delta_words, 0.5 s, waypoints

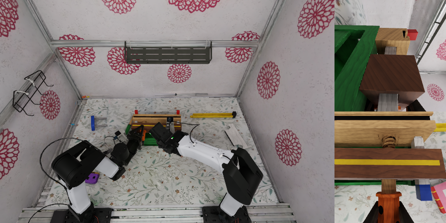R 6 739 437, 1 77 64, 100 0 -2, 26. L -138 737 488, 38 1 92, 0 -100 1, 44. Camera 881, -1 77 64, 100 1 0

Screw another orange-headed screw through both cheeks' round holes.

R up 2 away 12 ccw 1 close 26 L right 0 ccw 1 close 5
